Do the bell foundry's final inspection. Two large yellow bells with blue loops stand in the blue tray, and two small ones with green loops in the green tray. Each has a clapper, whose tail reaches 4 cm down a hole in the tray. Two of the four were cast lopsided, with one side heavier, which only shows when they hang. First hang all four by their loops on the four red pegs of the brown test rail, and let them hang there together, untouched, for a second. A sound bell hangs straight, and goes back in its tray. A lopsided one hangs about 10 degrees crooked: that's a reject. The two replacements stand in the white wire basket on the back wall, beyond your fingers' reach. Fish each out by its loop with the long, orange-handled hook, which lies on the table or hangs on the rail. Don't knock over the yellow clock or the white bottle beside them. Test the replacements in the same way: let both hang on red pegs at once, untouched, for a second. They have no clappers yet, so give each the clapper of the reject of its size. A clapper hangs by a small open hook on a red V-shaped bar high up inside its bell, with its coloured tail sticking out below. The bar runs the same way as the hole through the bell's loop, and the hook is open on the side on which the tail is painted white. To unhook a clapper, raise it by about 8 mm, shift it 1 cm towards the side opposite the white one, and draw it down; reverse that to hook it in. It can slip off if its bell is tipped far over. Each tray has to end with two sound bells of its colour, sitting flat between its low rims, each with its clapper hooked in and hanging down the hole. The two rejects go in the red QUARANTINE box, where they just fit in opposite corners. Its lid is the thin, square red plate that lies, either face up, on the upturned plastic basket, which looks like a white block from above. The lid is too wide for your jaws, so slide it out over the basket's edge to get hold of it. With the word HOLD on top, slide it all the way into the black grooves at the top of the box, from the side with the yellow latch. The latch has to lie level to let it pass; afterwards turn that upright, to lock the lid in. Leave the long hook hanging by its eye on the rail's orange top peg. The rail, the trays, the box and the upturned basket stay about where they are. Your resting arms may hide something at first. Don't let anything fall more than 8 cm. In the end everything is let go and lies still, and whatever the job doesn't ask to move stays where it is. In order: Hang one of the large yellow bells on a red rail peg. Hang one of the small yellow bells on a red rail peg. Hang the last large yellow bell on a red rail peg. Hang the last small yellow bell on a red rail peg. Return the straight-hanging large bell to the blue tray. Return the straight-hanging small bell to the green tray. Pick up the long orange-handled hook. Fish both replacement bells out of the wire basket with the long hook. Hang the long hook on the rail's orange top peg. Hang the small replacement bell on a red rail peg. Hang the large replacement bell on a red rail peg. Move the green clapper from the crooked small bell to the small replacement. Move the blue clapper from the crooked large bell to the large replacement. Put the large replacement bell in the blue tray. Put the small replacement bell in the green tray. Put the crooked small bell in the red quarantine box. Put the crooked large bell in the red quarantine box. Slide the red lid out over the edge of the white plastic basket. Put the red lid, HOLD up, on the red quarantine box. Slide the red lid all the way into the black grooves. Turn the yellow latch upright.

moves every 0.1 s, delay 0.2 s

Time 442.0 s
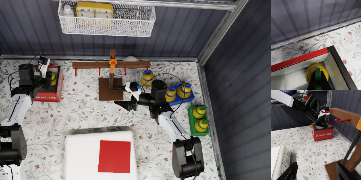C565 R508750359403518518519505598069 L426779395526561575595498469008

L501524497496501501493
L501521497497501501493
L501518497497501501493
L501518497497501501493
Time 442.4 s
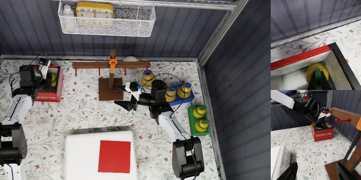C565 R508750359403518518519505598069 L426782395526562575595498469008

L501518497497501501493
L501517497497501500493
L501514497
L500508498
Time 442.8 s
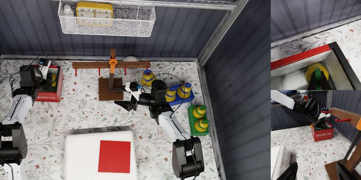C565 R508750359403518518519505598069 L426784395526562574595498468008

hold
hold
L500500499499500500514
L500500499499500500509
L500501499499500500507
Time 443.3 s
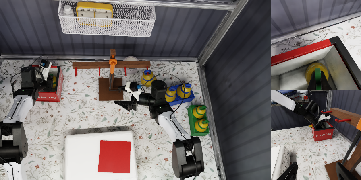C565 R508750359403518518519505598069 L426786395526563573595498468009

hold
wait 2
R513497501501504499506 L496492494
R527494501502509498506 L492483489499499500500
R539490501502514496500 L491473483
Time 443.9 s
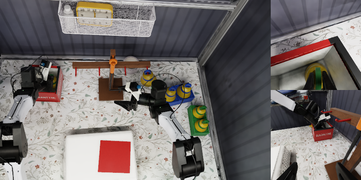C565 R508750359403518518519505598071 L426786394527563573595497468017

R546489503503517495500 L491463479
R540492503502516495500 L491458479
R539498503501516494500 L491458481
R541502505499517494500 L493464481
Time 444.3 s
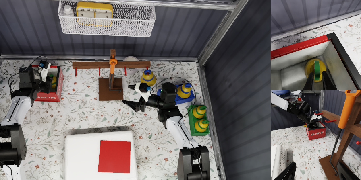C565 R522744359407518533533499594075 L425781390527564572595497468017

R537503505499516495500 L495473482
R539502507499518494500 L496482485
R540502509500520494500 L498487489
R530504509499516495500 L498490491
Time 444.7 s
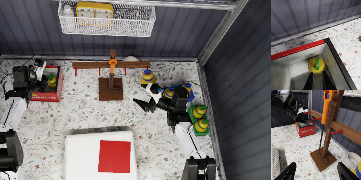C565 R534742361415521548548496588075 L423773387527563573595497468017

R528506512499517495500 L498490492
R527507514499517494500 L498489493
R525508513499516495500 L498488494
R523506514500516495500 L498488496
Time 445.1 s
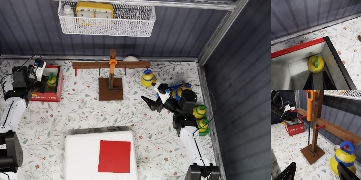C565 R543741363424523561561492579075 L424774386527565572595497468017

R520507515500516495500 L499490498
R517506515501515496500 L499496499
R515504514501513496500
R512503511501510497500 L500504499
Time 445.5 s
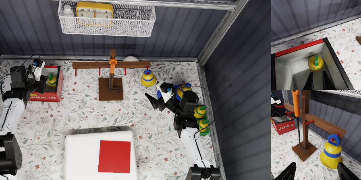C565 R548742367434526571570488570075 L423770385527563573595497468017

R510501511501509498500 L500503500
R509501511502508498500 L500502500
R509502511502509498500
R508503511501509498500
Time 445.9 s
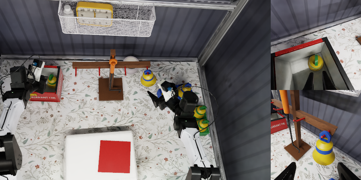C565 R551743369441527576575486564075 L423770385527564572595497468017

R506504509500507499500
R504504507500505500500
R502504506500503500500
R501505505
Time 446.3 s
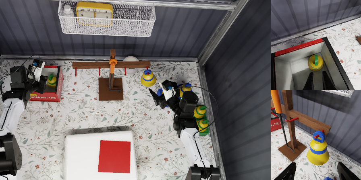C565 R553742371446526580579483559075 L423770385527564572595497468017

R500506504
R500506504
R500506503
R500507503
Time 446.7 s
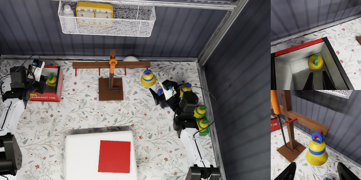C565 R553741371446525580579483558075 L423770385527564572595497468017

R500506502
R500504501
hold
hold
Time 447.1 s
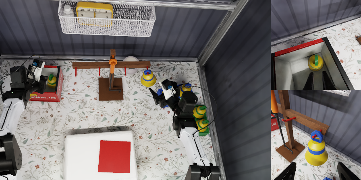C565 R554743372447526581580483558075 L423770385527564572595497468017

hold
R494505511500501500500
R488511522500502500500
R483514532
R485506535502503499500
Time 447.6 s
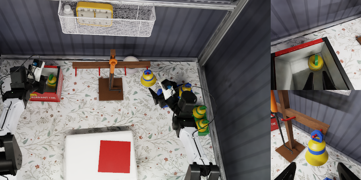C565 R552747374447528580580484558075 L423770385527564572595497468017

R490493532505504499500
R493486528506503500500
R494487524505502500500
R495490521504502500500
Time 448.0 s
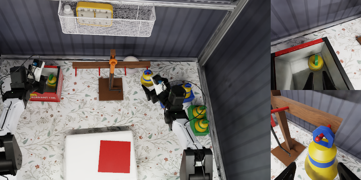C565 R546753382448530580580485558075 L423770385527564572595497468017

R496492517503501500500
R498490511503501500500
R500488508504501500500
R500487506504501500500
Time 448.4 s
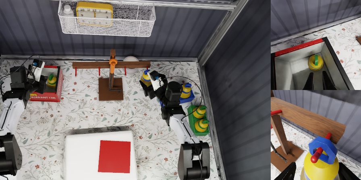C565 R544754386449530581581485557075 L423770385527564572595497468017

R500488505504500500500
R500488505503500500500
R500489505
R500490504
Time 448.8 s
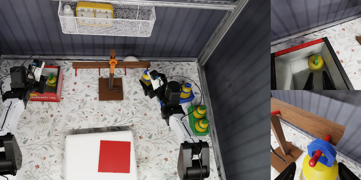C565 R544753387449529581581484556075 L423770385527564572595497468017

R500495502
R500499501500500500460
R500501500500500500460
R500501500500500500460
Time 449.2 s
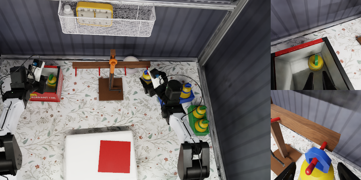C565 R544750388449527582581483556057 L423770385527564572595497468017

R500501500500500500460
R500501500500500500460
R500501500500500500460
R499497500
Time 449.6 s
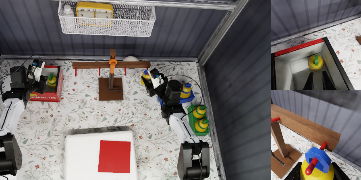C565 R544750388449527582581483556053 L423770385527564572595497468017

R498492500
R498488500
R497484500
R497484500
R498485499
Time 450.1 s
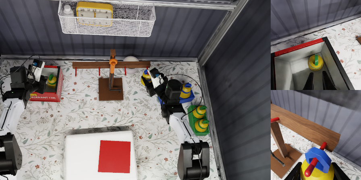C565 R544750388450529582581484556053 L423771385527564572595497468017

R499486499
R499486499
R499486499
R499485499
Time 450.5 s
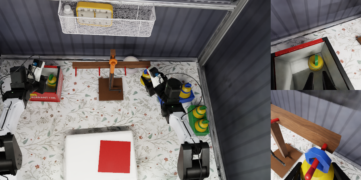C565 R544750388450530581581484556053 L423770385527564572595497468017

R499486499
R499486499503500501490
R499487499503500501490
R500488499
R500488499
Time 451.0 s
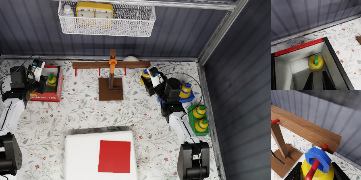C565 R543750388450530581581484556053 L423770385527564572595497468017

R501491500
R500496500
hold
hold
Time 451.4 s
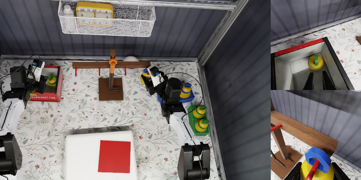C565 R543747388450528582582484555053 L423770385527564572595497468017

R501500497 L511493492500502501510
R501499494 L522486485499504501510
R501499494 L521487485499504501506
R501500492 L527479478499505502500
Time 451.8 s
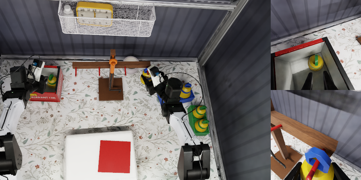C565 R543747388450528582582484555053 L423771385527564572595497467026

R501499491 L530472472499505502500
R501499490 L532470468499505502500
R500499490 L534470465498506502500
R500499490 L533474464497506503500
